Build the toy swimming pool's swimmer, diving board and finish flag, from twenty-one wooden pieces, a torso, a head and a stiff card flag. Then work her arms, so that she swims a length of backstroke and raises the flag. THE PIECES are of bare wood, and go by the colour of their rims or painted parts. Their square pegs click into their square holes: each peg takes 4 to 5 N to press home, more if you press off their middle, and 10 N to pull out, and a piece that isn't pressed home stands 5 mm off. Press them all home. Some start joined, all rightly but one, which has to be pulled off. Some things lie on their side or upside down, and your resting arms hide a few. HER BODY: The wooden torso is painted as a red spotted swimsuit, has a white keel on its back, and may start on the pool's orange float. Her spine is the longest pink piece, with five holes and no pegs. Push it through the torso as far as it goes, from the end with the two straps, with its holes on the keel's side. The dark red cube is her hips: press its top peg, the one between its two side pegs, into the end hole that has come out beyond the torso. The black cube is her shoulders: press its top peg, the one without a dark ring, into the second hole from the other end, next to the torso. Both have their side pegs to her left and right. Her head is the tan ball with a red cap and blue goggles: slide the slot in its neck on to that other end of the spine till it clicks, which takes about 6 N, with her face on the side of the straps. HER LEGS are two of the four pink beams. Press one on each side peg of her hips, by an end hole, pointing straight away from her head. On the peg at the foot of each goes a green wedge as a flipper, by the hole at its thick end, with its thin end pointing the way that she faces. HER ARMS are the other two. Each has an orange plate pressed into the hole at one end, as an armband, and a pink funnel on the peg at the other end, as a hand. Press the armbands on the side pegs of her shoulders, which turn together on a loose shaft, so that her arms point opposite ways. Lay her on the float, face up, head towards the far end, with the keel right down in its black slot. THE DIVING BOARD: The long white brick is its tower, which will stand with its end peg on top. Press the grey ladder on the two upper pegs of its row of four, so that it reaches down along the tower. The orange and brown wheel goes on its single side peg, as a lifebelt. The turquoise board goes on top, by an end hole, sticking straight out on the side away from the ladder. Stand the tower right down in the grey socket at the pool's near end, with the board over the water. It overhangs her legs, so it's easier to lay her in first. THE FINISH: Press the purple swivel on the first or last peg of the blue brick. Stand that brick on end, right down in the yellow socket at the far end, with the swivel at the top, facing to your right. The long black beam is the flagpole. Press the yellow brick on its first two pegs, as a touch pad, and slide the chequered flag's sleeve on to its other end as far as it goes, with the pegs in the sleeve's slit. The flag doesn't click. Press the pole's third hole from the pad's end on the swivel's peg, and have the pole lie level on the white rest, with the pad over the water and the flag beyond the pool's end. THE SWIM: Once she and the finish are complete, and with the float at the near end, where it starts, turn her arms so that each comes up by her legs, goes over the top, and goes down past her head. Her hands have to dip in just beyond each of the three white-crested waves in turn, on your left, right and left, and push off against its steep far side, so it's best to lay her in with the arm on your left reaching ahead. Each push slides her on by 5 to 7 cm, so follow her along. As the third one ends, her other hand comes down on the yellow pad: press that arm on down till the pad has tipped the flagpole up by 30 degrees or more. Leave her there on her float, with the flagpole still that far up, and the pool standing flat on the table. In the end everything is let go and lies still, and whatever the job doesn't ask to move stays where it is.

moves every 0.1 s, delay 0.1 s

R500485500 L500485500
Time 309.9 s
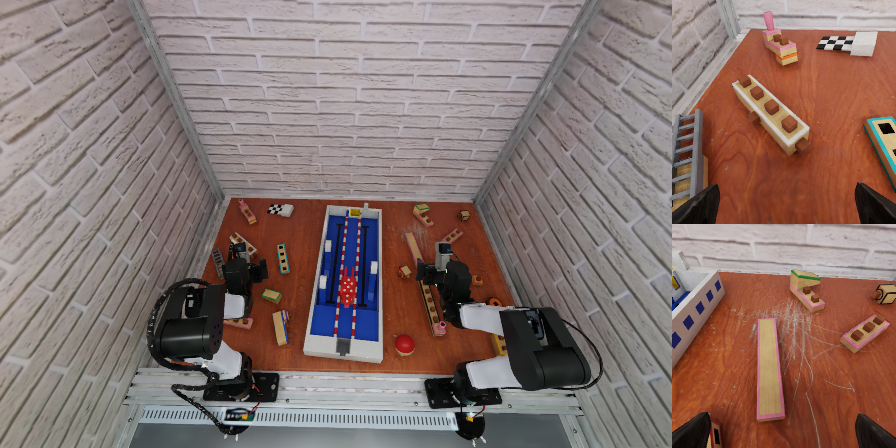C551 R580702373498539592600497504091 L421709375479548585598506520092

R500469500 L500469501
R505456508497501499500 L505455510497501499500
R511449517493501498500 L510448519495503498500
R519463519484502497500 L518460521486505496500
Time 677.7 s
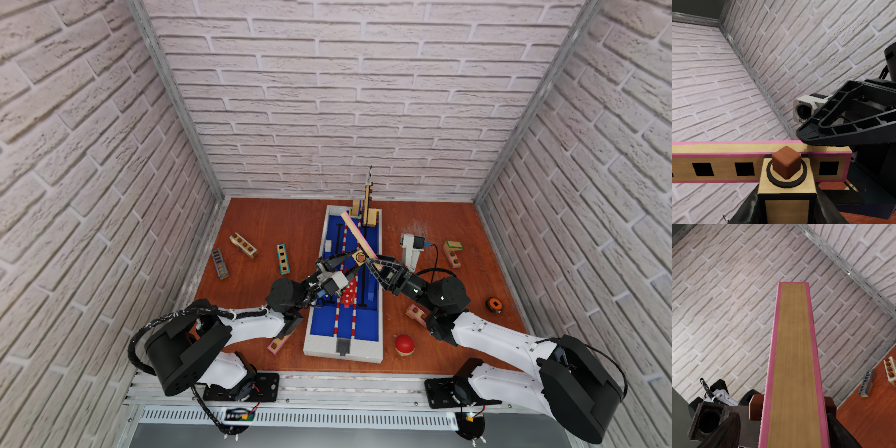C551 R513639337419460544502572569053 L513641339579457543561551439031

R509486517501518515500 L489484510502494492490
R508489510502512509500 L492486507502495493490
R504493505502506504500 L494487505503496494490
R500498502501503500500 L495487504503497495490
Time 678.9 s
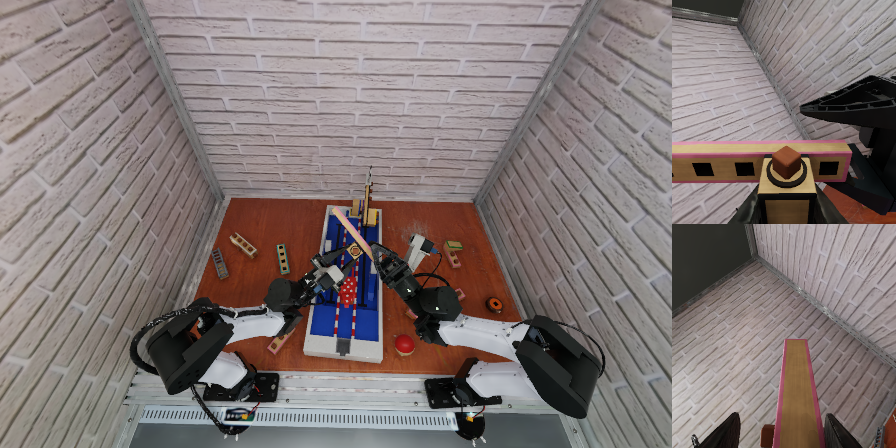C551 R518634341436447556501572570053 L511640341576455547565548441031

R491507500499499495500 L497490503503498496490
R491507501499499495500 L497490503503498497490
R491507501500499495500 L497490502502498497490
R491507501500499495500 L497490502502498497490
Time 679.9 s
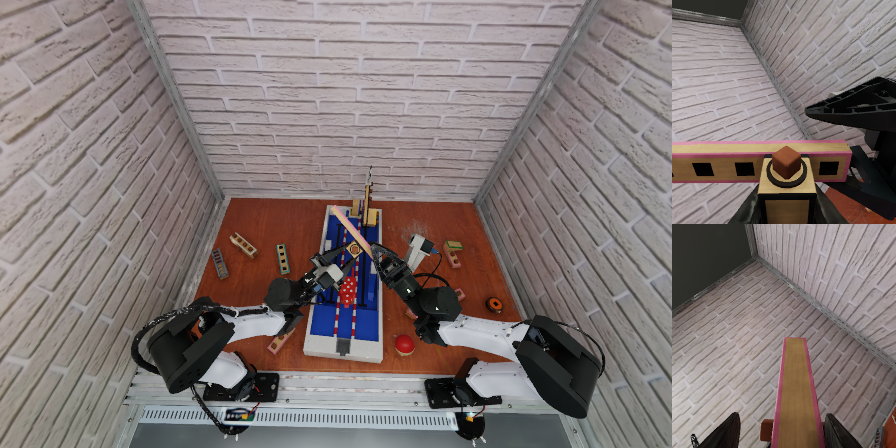C551 R518634341436447556502571570053 L510638342575453547566547442031

R492507501499499496500 L498495500
R492507501499499496500 L499498500
R492507502499499496500 L499498500
R492507502499499496500 L499498499
R493507502499499496500 L500498499
R493506501499499496500 L500498499
R493506501499499496500 L500498499
R493506501499499496500 L500498499
R493506501499499496500 L500498499
R493506501499499496500 L500498499
R493506501499498497500
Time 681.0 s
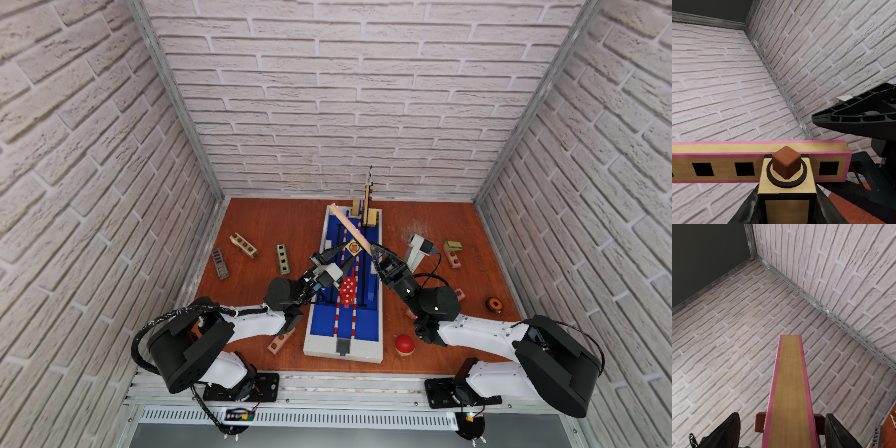C551 R517635341435448556503571570053 L510637342574452547567547443031

R494504501499498498500
R495503500
R497502499
R497501499
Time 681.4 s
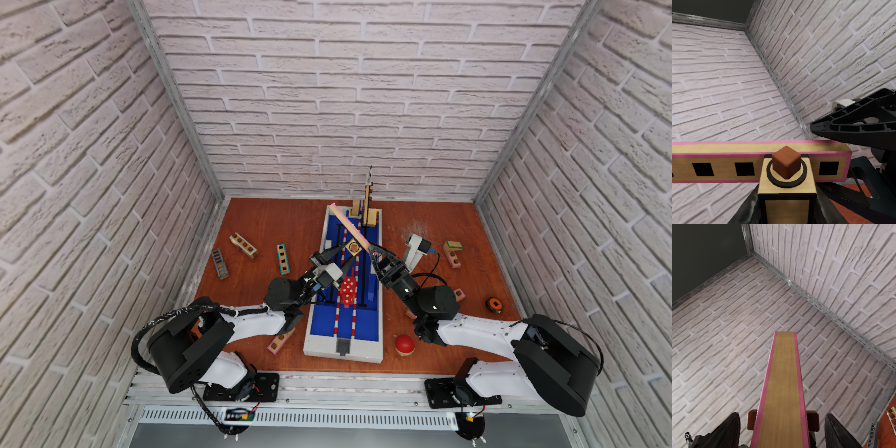C551 R516635342435449556504572569053 L510637342574451547567547443031

R497501499
R497501499
R497501499
R496500499
R494500498499499499500
R494500499
R494500501
R498500503
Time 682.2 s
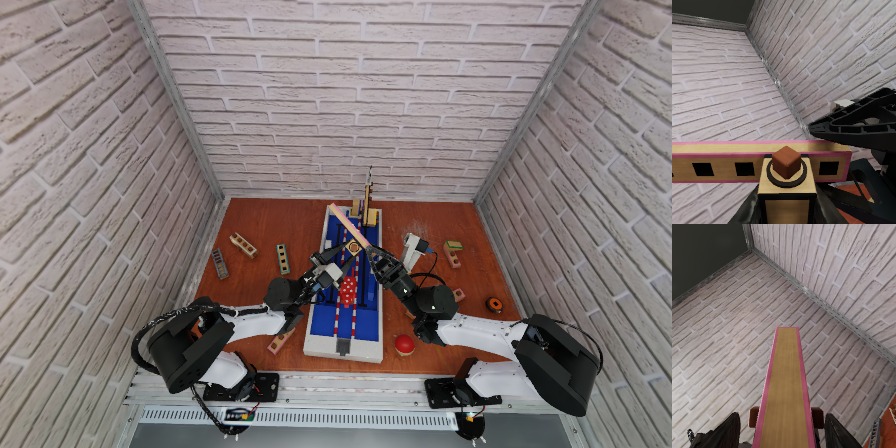C551 R515635341433450555503572569053 L510637342574451547567547443031

R499500503
R499502503
R500502502
R500501502
R500501502
R500501502
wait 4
R500500501500500500460
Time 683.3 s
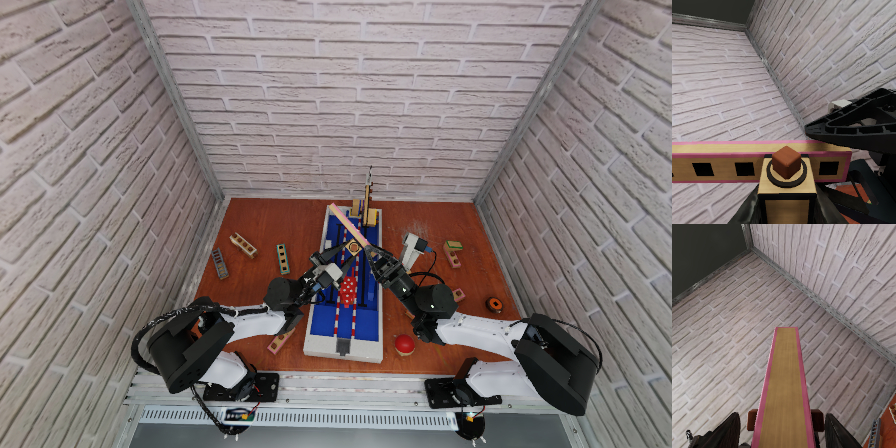C551 R514635341433450555503572569053 L510637342574451547567547443031

R500500501500500500460
R500500501500500500465
R501500501500500500470
R501500501500500500470
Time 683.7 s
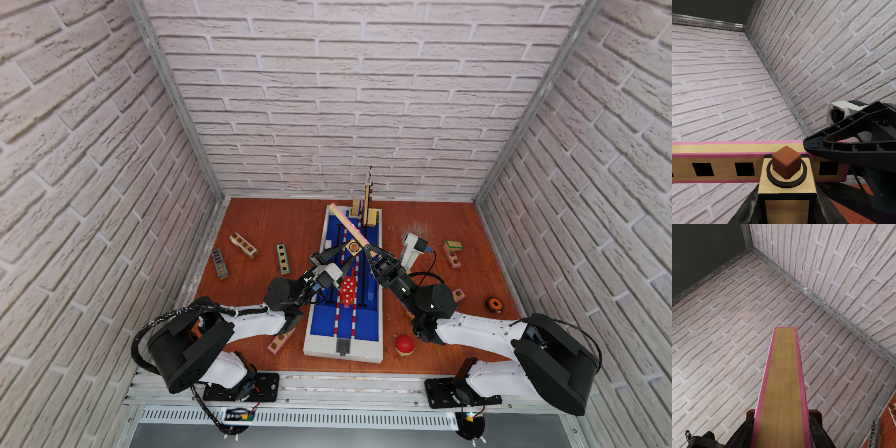C551 R514635341433450555503572569031 L510637342574451547567547443031

R501500501500500500470
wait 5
L500501501500500500517
L500501501500500500517
L500501500500500500516
R500499499 L500502501
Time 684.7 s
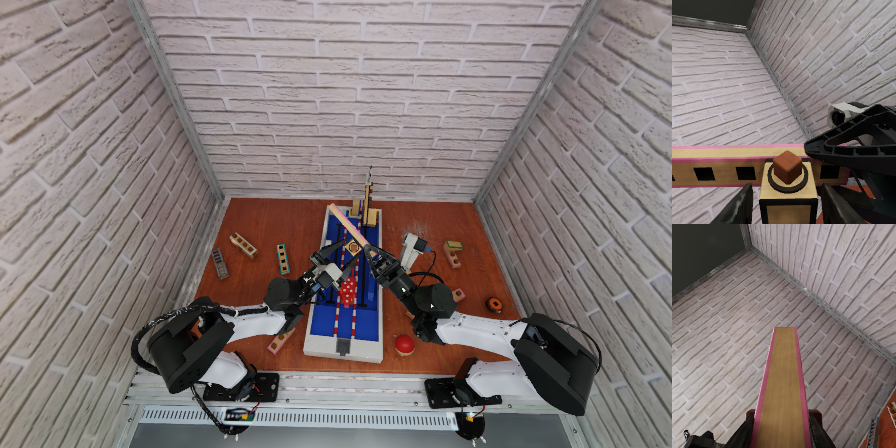C551 R514636342433451556504573568031 L510636341573450547568547443047

R500498498 L500503501
R500497498 L500503501
R505495502500502501490 L493510496
R510493506500503501490 L485516491498500501500
R515488510501505501490 L483517490497499501523
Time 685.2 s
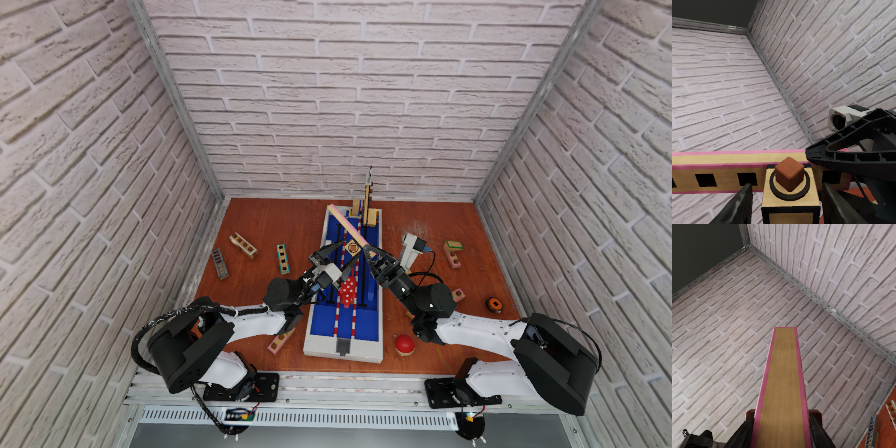C551 R514637342432453556505573568031 L509638341573450547568547444047

R521483513502507502490 L485512491497499501523
R524477513502508503490 L489503493496498499512
R526475513502508503490 L492504495493497500500
R525477513502508502490 L495510498484493502500
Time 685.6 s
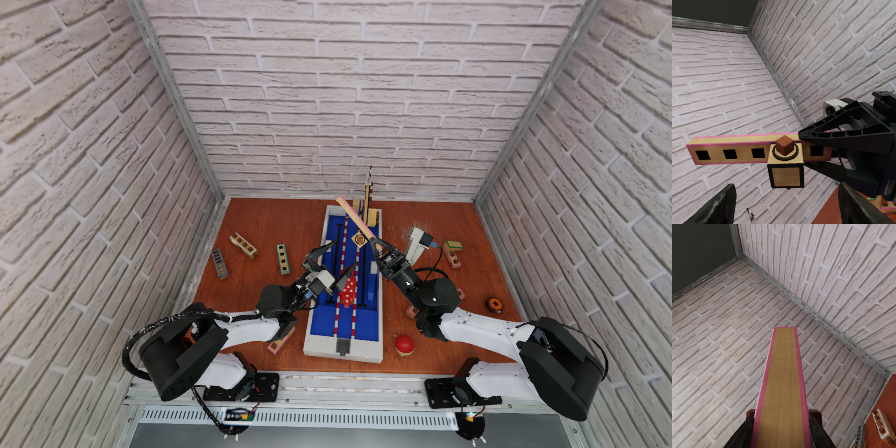C551 R520633348437453562511573567031 L505637338572450548569546445069

R525479514502508502490 L499515501475489504500
R522482512501508502490 L501524505467485506500
R520484511501507501490 L502533511462481508500
R519483508501506502490 L502542517458478510500
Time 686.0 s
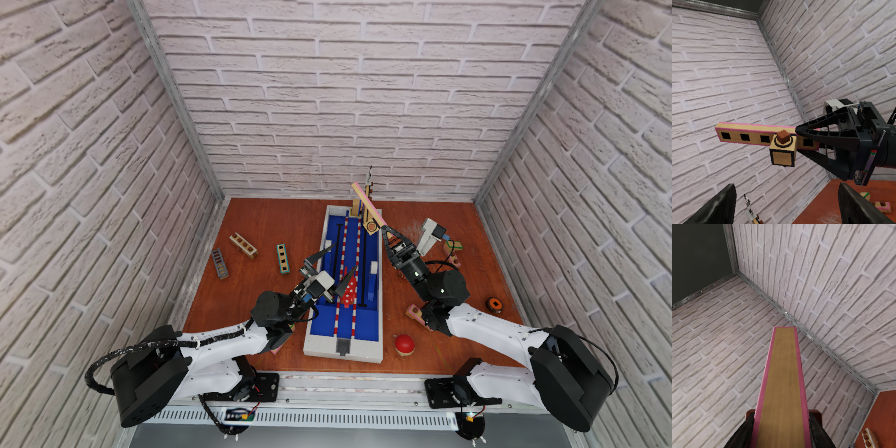C551 R526630353443453567516573566031 L506635333568460561573534441069

R519482508502506502490 L500546517456477511500
R517483506502505502490 L497550516457476512500
R516483505502505502490 L494551513459476512500
R515484504502505502490 L491552509461476511500
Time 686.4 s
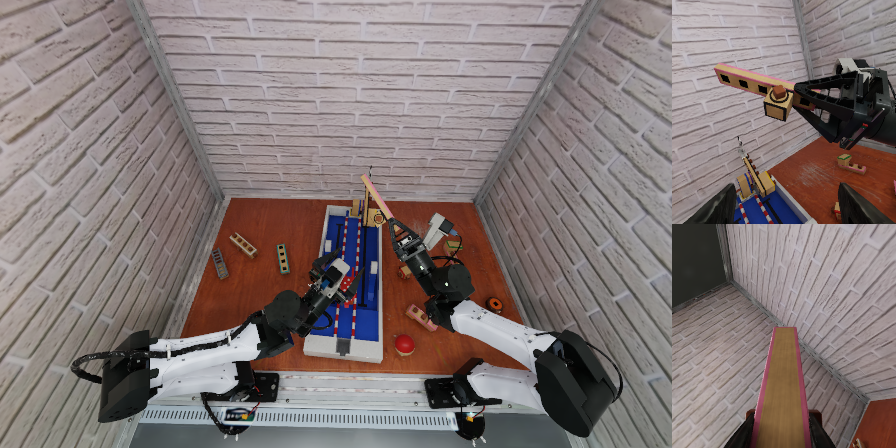C551 R531628357447453571521574564031 L509641335559491580580517443069

R514483503503504502490 L491553506463477511500
R514483502503504502490 L490554504465478511500
R514484502503504502490 L489553502466479511500
R512484500503503502490 L487554499466480510500
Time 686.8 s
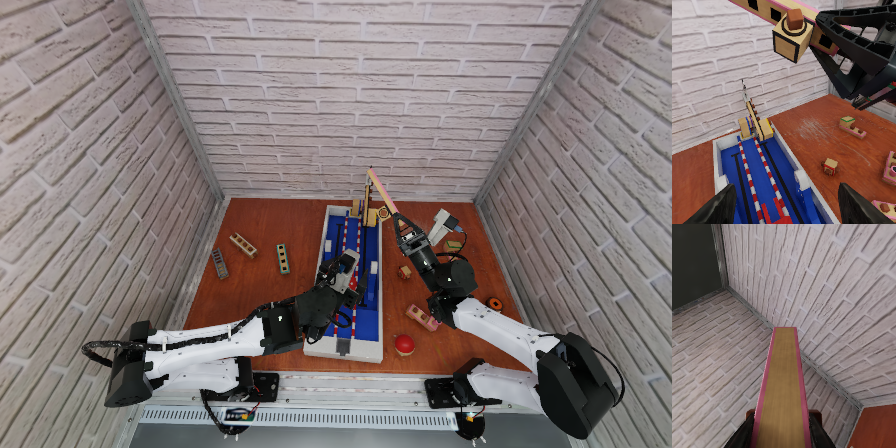C551 R534626359449454573523574563031 L511650337544523587589505454069

R512484500503503502490 L487554496466480510500
R511484499503503502490 L486557494465479510500
R510484498503502503490 L485559492464479510500
R510485497503502503490 L483558490466480510500
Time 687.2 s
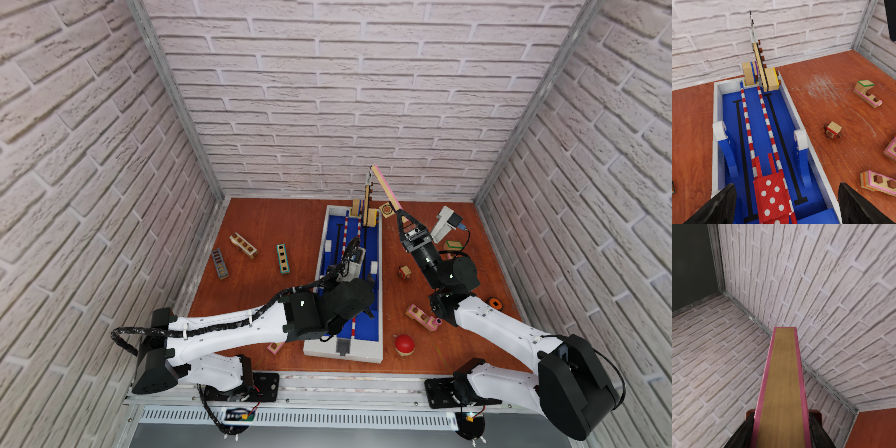C551 R536625361451454574525574563031 L513661337528553580595498468069

R510485498503502503490 L482555488468482509500
R510485498503502503490 L481548490473484508500
R509484497504502503490 L483541491478487507500
R509485497504502503490 L485533493484490506500
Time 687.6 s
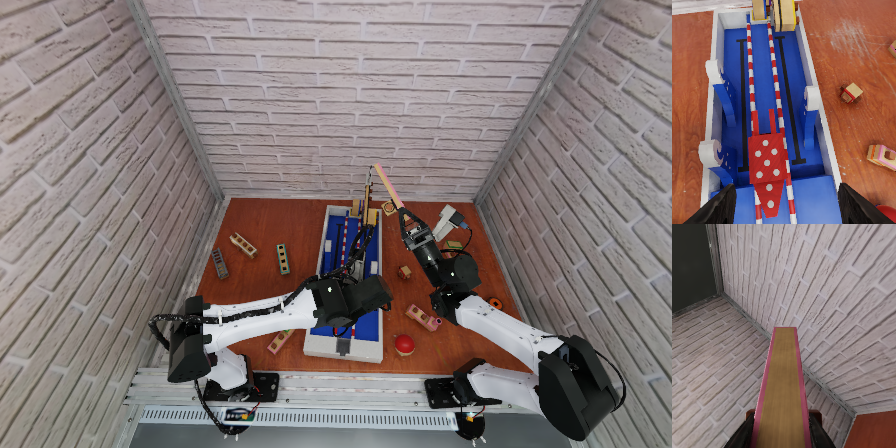C551 R537625362452454575526574562031 L512675336514574566598497483069

R508485497503502502490 L487526495488493505500
R509486497503502502490 L489521497491494505500
R508486496503502502490 L490517499493495504500
R508486496504502503490 L491517500495496505500
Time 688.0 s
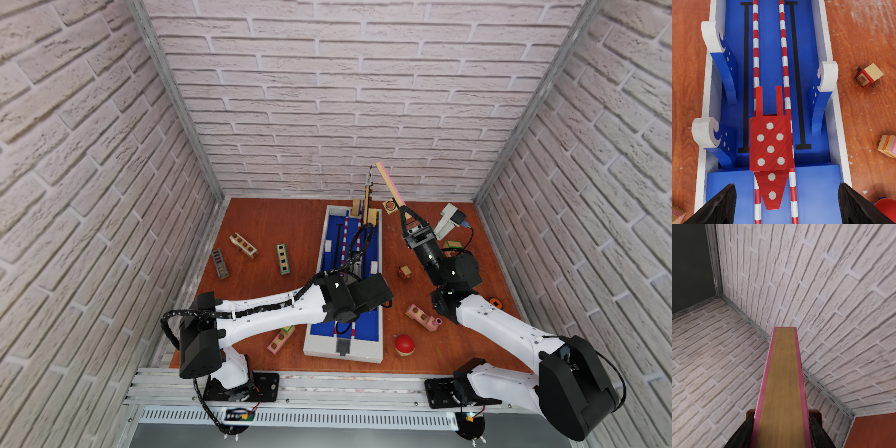C551 R538624363453454576527574562031 L511680335510580559599496488069

R508486495504501503490 L490517501497497505500
R508485496504502503490 L490516502498498505500
R508485496504502503490 L490516502498498505500
R508485495504501503490 L490517502498498505500
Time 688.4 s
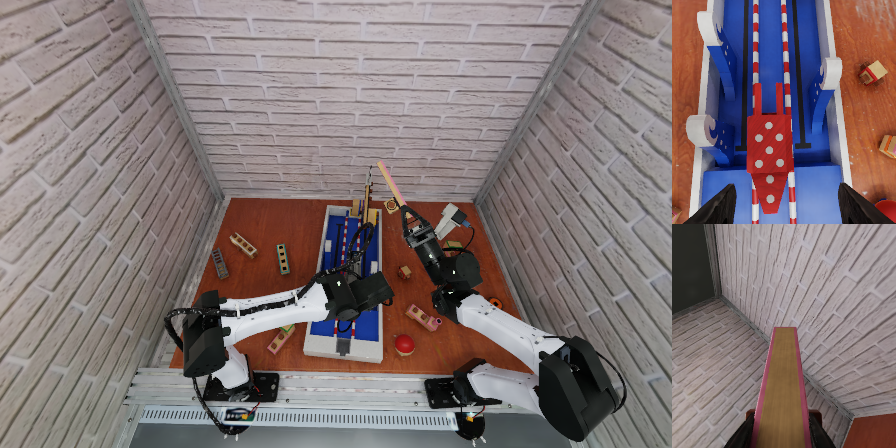C551 R538624363454454576527574562031 L511681336510581558599495489069

R508486496504502503490 L490518501498498506500
R507486496503502502490 L490517500498499506500
R506486495503501502490 L489516499499499506500
R506486495503501502490 L489514499499499506500
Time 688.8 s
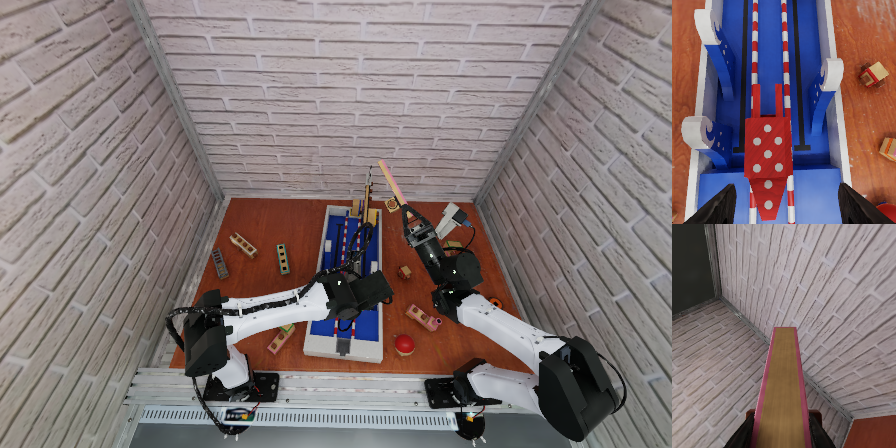C551 R539624363454454576528574561031 L512683336510581558599495490069

R506487494504501503490 L489513499499499506500
R506486494504501503490 L489511499499499506500
R507486494504501503490 L489512499499499506500
R507486494504501503490 L489512499499499506500
R507486494504501503490 L489512499499499506500
R506486494504501503490 L488512499499499506500
R506486494504501503490 L488512499499499506500
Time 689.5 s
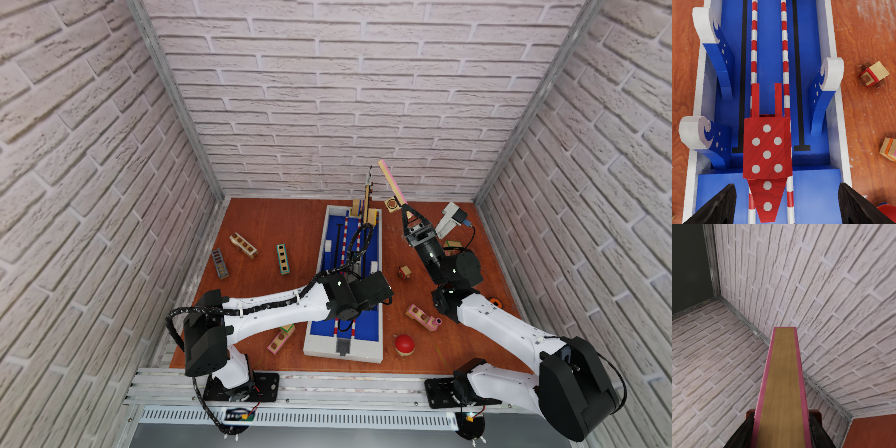C551 R539624363454454576528574561031 L511684336510581558599495490069

R506487494504501503490 L489510499499499506500
R505488495504501503490 L491507500499499505500
R505488495504501502490 L491507500499499505500
R505488495504501502490 L491507500499499505500
R505488495504501503490 L491507500499499505500
R505488495504501503490 L492507499499499505500
R505488495504501503490 L492506499499499505500
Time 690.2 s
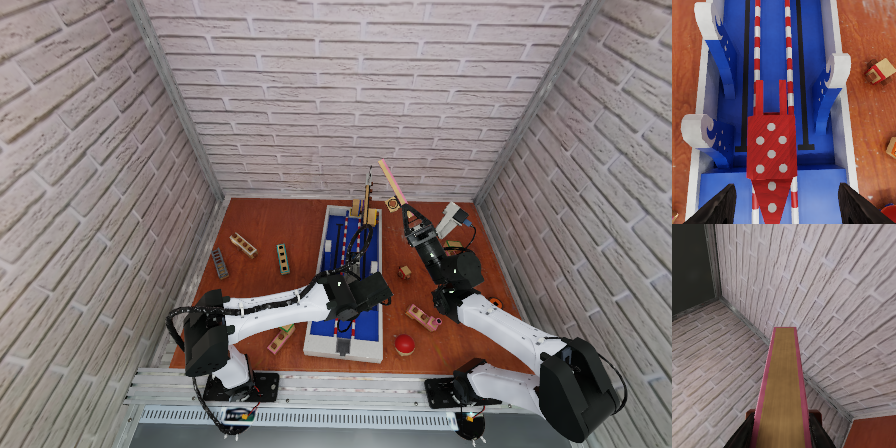C551 R539623363454454576528574561031 L510685336508582557599497490069

R505488495504501503490 L493505499500499504500
R505488495504501503490 L494503499
R505489495503501502490 L495503500
R505491496502501502490 L495503500
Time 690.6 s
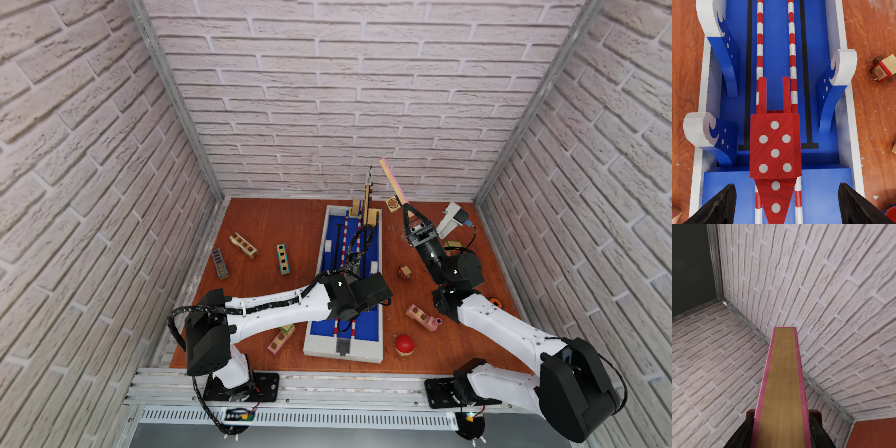C551 R539622363455452575527573563031 L510685336507582557599498490069

R503494498 L495503500
R502498500 L495503500
L495503500
L495502500
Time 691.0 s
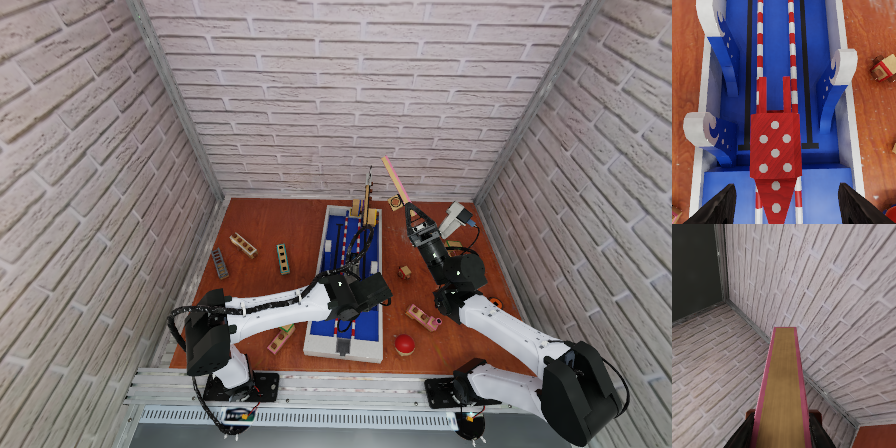C551 R540620362455451574526572564031 L510686336507582557600498490069

L496502500
L497500500
hold
hold
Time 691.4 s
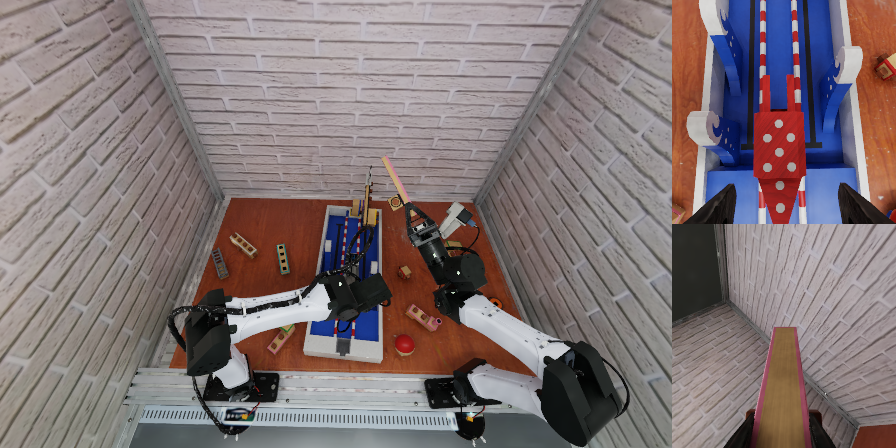C551 R540620362455451575526572564031 L509686336506582557600500490069

hold
hold
hold
hold
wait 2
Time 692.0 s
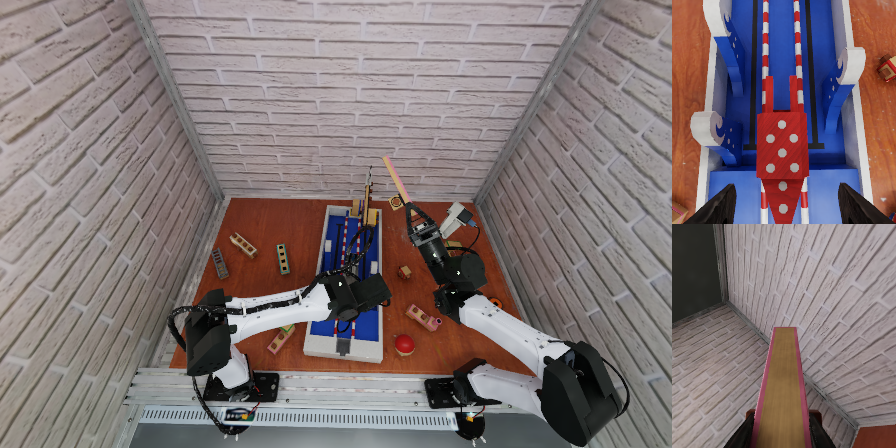C551 R540620362456451575526573564031 L509686336505582557600500491069

L498505503501500500500
L497509507503499500500
L498514509
L502512512503500498500
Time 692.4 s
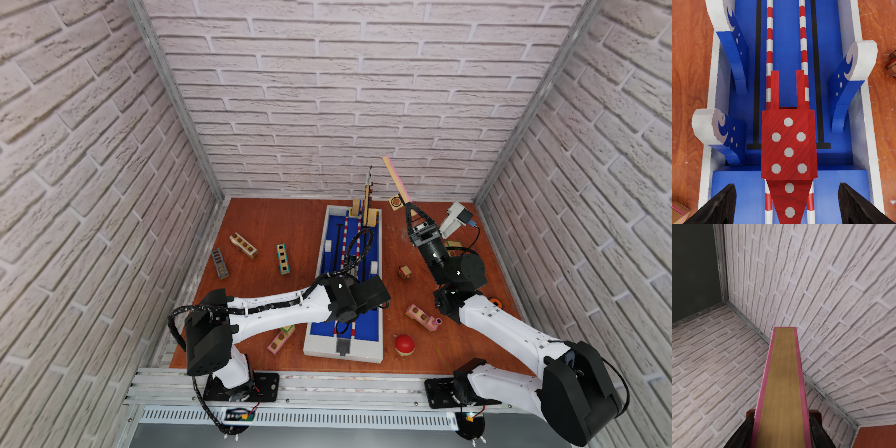C551 R540620362456451575526573564031 L506690336502582558600503492069

L506510512502500497500
L507505510502501497500
L508504508502501497500
L506504507502502497500
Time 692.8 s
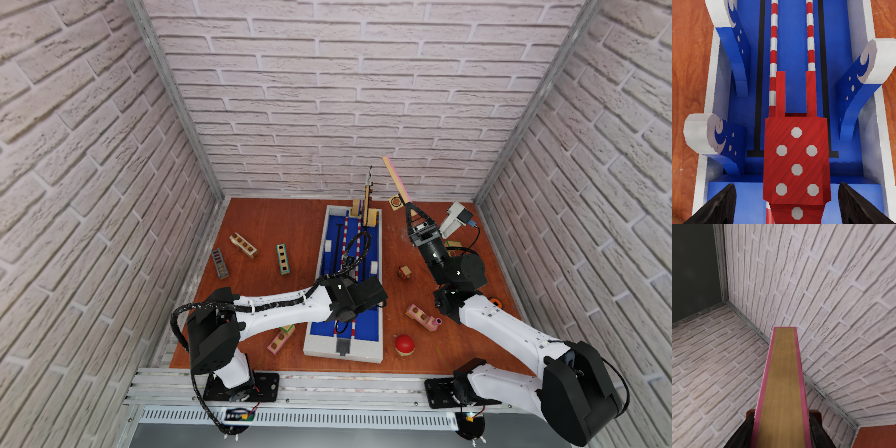C551 R540620362456451575526573564031 L507693339502581558600502493069

L506506507
L505507507
L506506507
L506505507
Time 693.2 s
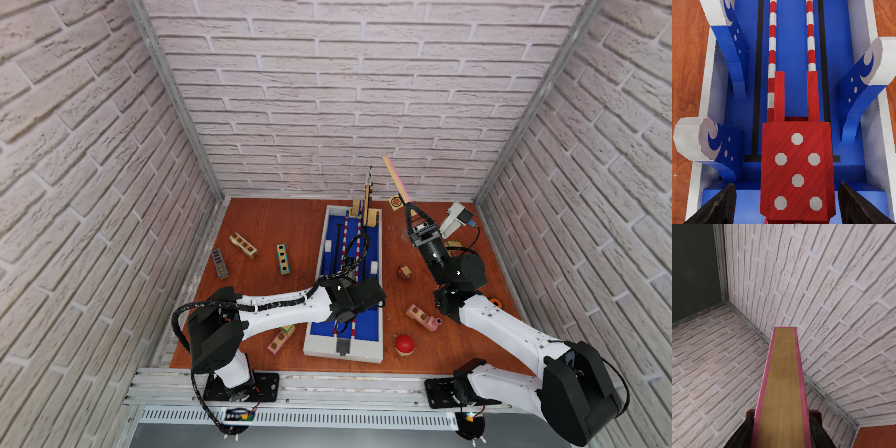C551 R540620362456451575526573564031 L507695340503581559600502493069

L506502505
L506500504
L506499503
L505499502
